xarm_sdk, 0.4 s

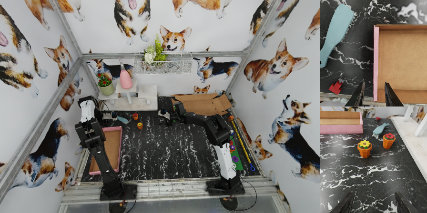R 439 57 75, 12 89 -44, 99 -9 8, 61. L 415 440 93, 3 -23 -97, -100 -7 -1, 30. Camera -121 78 895, 65 -3 -76, -4 -100 0
right.set_servo_cartesian([439.1, 57.4, 75.0, 169.5, -63.1, 94.2])
right.set_gripper_position(564)
left.set_servo_cartesian([415.4, 439.7, 92.7, -179.3, -13.5, -86.4])
left.set_gripper_position(275)

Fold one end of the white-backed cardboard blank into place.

right.set_servo_cartesian([443.3, -60.0, 93.1, 155.4, -52.9, 104.1])
right.set_gripper_position(563)
left.set_servo_cartesian([415.2, 439.7, 92.8, -179.3, -13.5, -86.3])
left.set_gripper_position(283)
